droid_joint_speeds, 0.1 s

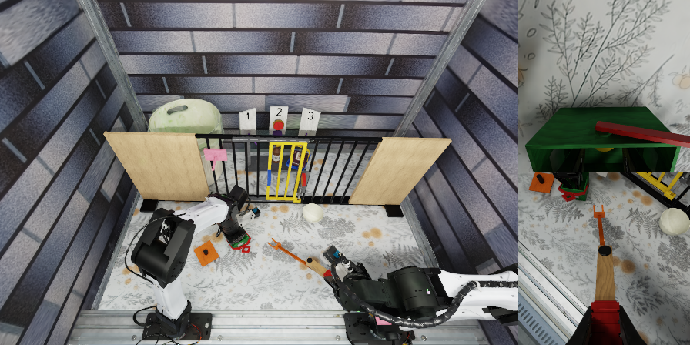R joints 91 45 51 -69 32 41, 87 -133 189, 50 39 -77, 66 -75 5, 23. L joints -27 101 61 -44 4 29, 284 148 17, 6 -10 -99, -84 -55 0, 34. Camera -128 70 886, 64 -1 -77, 0 -100 1

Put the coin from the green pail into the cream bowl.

[0.00, 0.00, 0.00, 0.00, 0.00, 0.00, 1.00, -0.01, 0.02, 0.03, -0.01, -0.04, -0.01, 1.00]
